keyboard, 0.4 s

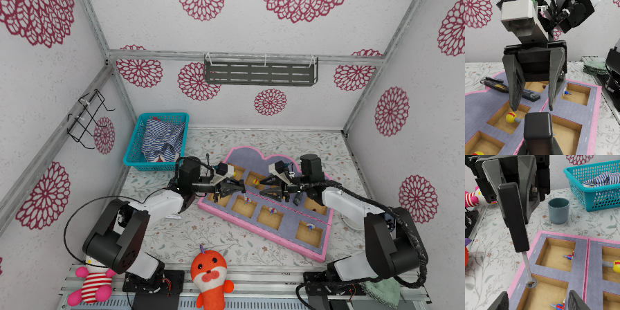R 118 694 422, -96 27 6, 10 11 99, 48. L 34 667 409, 99 13 3, 3 -1 -100, 15. Camera 876, 1 77 64, 100 -1 0

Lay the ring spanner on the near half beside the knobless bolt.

R> a26 f11 s5 q2 L> x15
